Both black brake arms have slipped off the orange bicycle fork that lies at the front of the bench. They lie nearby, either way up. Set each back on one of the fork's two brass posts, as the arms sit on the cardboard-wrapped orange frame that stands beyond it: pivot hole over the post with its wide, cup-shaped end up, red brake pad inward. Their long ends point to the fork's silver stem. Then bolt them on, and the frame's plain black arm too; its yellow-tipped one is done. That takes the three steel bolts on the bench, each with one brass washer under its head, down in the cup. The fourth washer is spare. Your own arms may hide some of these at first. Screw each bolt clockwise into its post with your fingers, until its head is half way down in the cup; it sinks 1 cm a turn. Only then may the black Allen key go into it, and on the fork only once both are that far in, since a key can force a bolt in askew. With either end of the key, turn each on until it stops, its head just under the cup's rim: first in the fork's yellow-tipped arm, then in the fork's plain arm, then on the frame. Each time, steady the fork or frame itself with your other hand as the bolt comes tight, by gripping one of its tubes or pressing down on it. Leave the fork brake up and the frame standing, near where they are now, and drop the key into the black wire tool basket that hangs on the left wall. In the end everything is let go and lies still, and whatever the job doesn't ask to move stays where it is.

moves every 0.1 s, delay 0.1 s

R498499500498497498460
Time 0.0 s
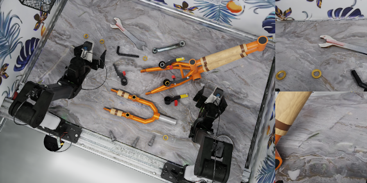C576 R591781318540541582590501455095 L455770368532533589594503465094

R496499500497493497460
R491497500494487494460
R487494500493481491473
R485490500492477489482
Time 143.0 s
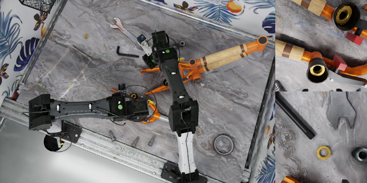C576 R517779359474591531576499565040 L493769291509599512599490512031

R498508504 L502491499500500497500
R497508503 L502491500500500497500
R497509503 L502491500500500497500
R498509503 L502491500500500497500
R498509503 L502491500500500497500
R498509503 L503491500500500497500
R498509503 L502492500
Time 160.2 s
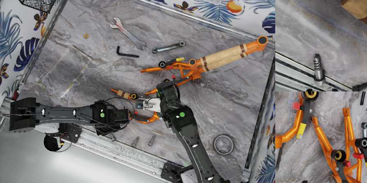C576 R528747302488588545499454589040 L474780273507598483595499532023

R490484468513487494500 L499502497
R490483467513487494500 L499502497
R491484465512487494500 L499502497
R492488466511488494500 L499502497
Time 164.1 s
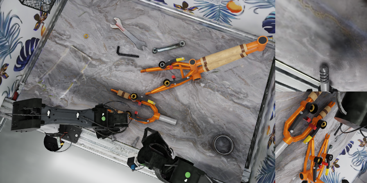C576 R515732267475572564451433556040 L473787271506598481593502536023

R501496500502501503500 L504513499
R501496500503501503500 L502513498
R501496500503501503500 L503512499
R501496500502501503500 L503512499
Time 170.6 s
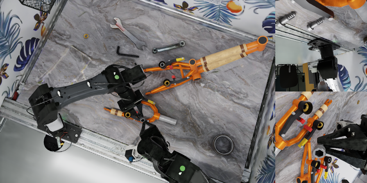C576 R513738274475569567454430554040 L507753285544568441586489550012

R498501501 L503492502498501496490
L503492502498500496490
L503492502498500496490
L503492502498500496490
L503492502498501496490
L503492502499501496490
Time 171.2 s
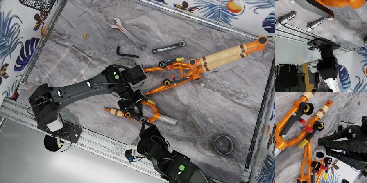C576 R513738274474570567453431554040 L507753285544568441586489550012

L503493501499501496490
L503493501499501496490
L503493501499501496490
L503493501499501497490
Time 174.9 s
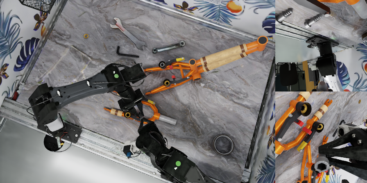C576 R511741278475569568455430555040 L507752286545566440586487550012

R495515506
R496514505
R497514505
R498514505
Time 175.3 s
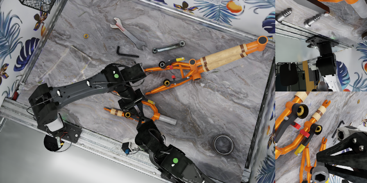C576 R510743280474568568457428555040 L508752286546565440586486550012

R498515505
R498515503
R499513500
R500511499
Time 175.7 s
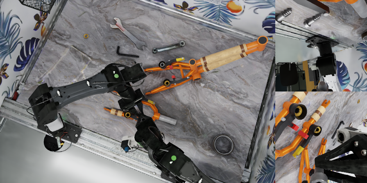C576 R509745282474568569457428555040 L508752286546565440586486550012

R500510498
R501510498
R501511498
R501511498
R502511498
R502511497
R502511497
R502511497
R502511497
R502511497
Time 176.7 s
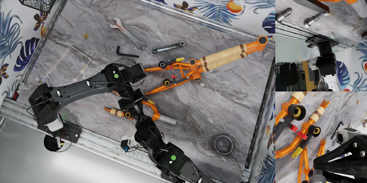C576 R509745282473568569457428554040 L508752286546565440586486550012

R501509498
R500504499
hold
hold
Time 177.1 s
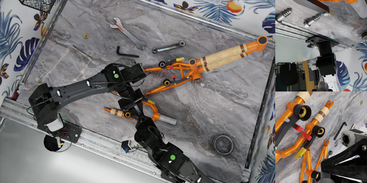C576 R509747282474569568455429555040 L508752286546565440586486550012

R501498500
R502496500
R502496500
R502496500
R501496499
R501496499
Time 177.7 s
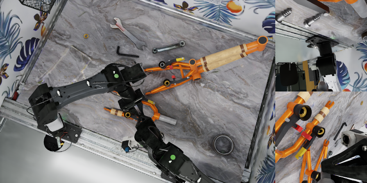C576 R509747282474569567455430555040 L508752286546565440586486550012

R501496499
R501496500
R501496500
R501495500
R501495500
R501495500
R500495500
R500495500
R500495500
R500495500501501501461
R500495500501501501461
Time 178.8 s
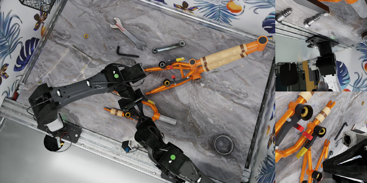C576 R509747282474569567455430555030 L508752286546565440586486550012

R502496500500501500480
R502498499500501500481
R502498499500501500481
R502497499
R502498499
R502497499
R502498499
R502498499
R502498499
R502498499
R502498499
R502498499
R502498499
R502498499
R502498499
R502498499
R502498499 L499500500500499500520
R502498499 L499500500500499500520
R502498500 L499501500500500500517
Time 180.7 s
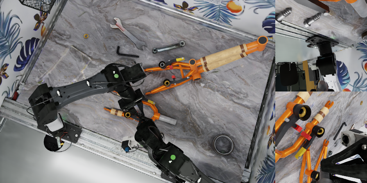C576 R510747282474569567455430555020 L508751286546565440585486550023

R500495502 L500503499
R499494502 L500504498
R498494502 L500504498
R498494503 L497500502
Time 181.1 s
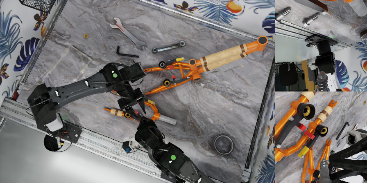C576 R510748281475571566454431556020 L507750286547565440585485550031

R498494503502501502490 L494496506
R496495510498500501490 L488488513500500501500
R494497516495500499490 L482483517500500500500
R491501525489498496490 L471485517502498498508
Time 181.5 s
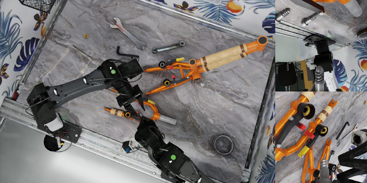C576 R510748281476571566454431556020 L506749289548565441584484551031

R488507528484495494490 L462488514503497495508
R488509523484494494490 L463493508503497495500
R488509519484493495490 L462499506504496494500
R489510516484492495490 L463504508504496493500
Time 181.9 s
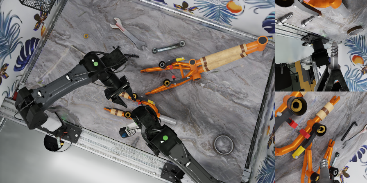C576 R508748292481581556452443566020 L495741297557564448579475556039

R490510518483492494490 L460506510505494492500
R493511512487494495490 L473504508504497493500
R493512510486494495490 L473504506505497492500
R494512510484494494490 L471504508505497492500
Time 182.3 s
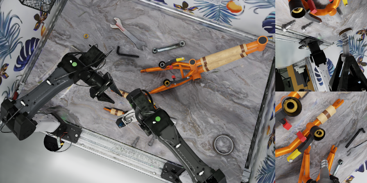C576 R505749299483588544447454572020 L483740301566561457571466561039

R492511517482494494490 L462506510505494491500
R495513512485494495490 L472503506504497492500
R497516507484494494490 L472503504504498492500
R497516504484494494490 L470504504504499491500
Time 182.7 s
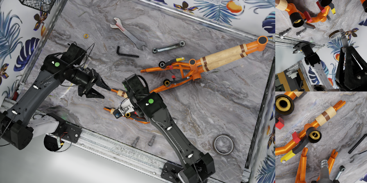C576 R503749307486593535444464575020 L473740306575558468562455565039

R495515509484495494490 L466504507504497491500
R497517506485495494490 L472504501503499492500
R500522501484496494490 L485503494501503495500
R500524498485496494490 L495504490499504497500
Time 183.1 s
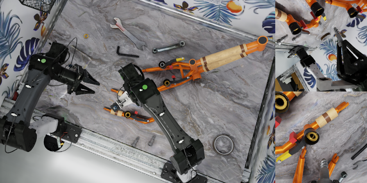C576 R501751312490596524441474577020 L463739311582553478552446566039

R500525497486496495490 L500504491498504498500
R501525495488497495490 L501505493497503499500
R501522493489497496490 L501505494497502500500
R501519493491498497490 L500506494496502500500
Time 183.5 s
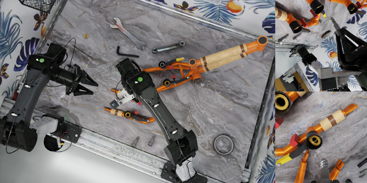C576 R500757313494599515439485577020 L461739310583551478553443563039

R500518495492498498490 L500506495496501500500
R500519495492498498490 L500506495496501500500
R500520495492498498490 L501506495496501500500
R501518495492498498490 L501505495496501500500
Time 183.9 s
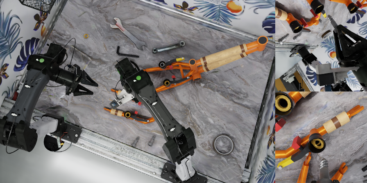C576 R500759313496599512438488578020 L461739310583551477553442563039

R501514495493498499490 L501505495496501500500
R501512495494498499490 L501506496496501500500
R501510495495498499490 L501506496496501500500
R500510495495498499490 L501506496496501501500
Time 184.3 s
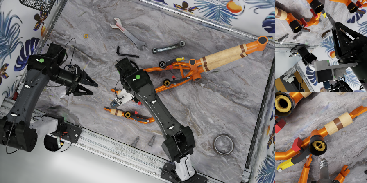C576 R500761313497599510438490578020 L461739310583551477552442563039

R500510495495498499490 L501506496496501501500
R500510495495498499490 L501506496496501501500
R500510495495498499490 L501506496496501501500
R500510495495498499490 L501506496496501501500
R501509495495498499490 L501506496496501501500
R501507496496499499490 L500504497497501500500
R501503497 L500503499
R501501498 L501502499
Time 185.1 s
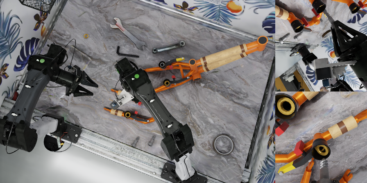C576 R500763312497600507437493577020 L461739309583551477553443563039

L501502498
L501502498
L501502499
L501502499
L501502499
L501502499
L501502499
L501502499
L501501499
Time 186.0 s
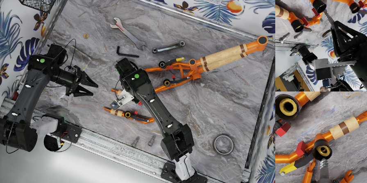C576 R500763312497600506437494577020 L461740309583551476553444564039

hold
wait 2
R499503501500499499490
R498507501500499498490
R498506501
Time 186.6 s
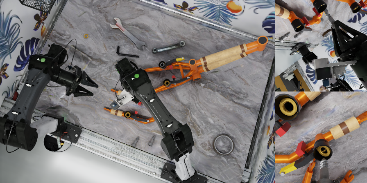C576 R500763312498600506437494577020 L461740309583550475553444564039

R498507501500500497490
R499507502500500497490
R499506502500500497490
R500507501500500497490
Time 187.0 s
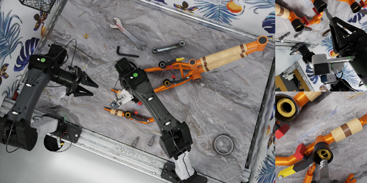C576 R500766312499600503437497577020 L461740309583550475553444564039

R501507500500500496490
R501505500500500497490
R501504500
hold
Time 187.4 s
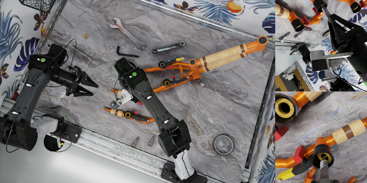C576 R500768312500600502437499577020 L461740309583550475553444564039

hold
hold
hold
R500502500
R500504499500500498490
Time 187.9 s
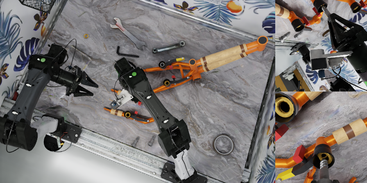C576 R500768313501600502437499577020 L461740309583550475553444564039

R499506499
R499509499499500498490
R499510499
R499511499
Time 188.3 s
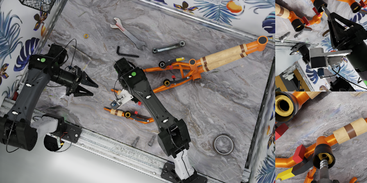C576 R500769313502600502436500577020 L461740309583550475553444564039

R499512499
R499513498
R499514498
R499514499
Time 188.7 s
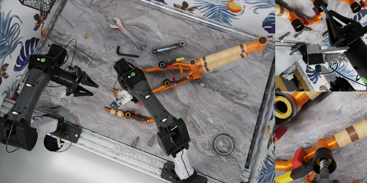C576 R500772313503600502436501577020 L461740309583550475553444564039

R500514500
R500514500
R500515500
R500514501
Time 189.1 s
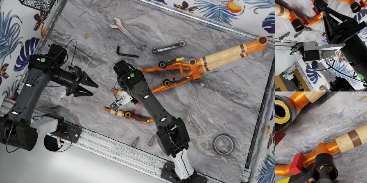C576 R500774312503600501436501577020 L461740309583550475553444564039

R500515501
R500512501
R500510501
R501507501
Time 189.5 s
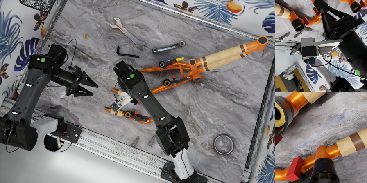C576 R500777312503600501436501577020 L461740309583550475553444564039

R501506501
R501506500
R501506500
R501506500
R500507500
R501506500
R501506500
R501506500
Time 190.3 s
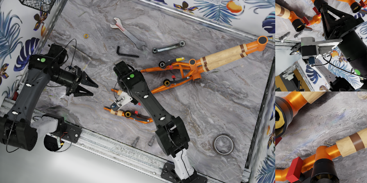C576 R500777312503600501436501577020 L461740309583550475553444564039

R500506500
R501506500
R501503500
R500501500
R500501500501520500490
R500502500501539501490
R500502500502554501490
R500502500502562501490
R501502500502547501490
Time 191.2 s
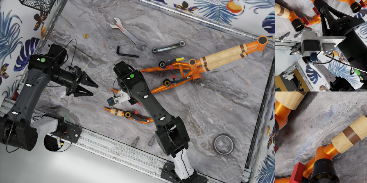C576 R500777312503600501465500594020 L461740309583550475553444564039

R501502500501530501490
R501502500501516500490
R501501500501509500490
R501501500501505500490
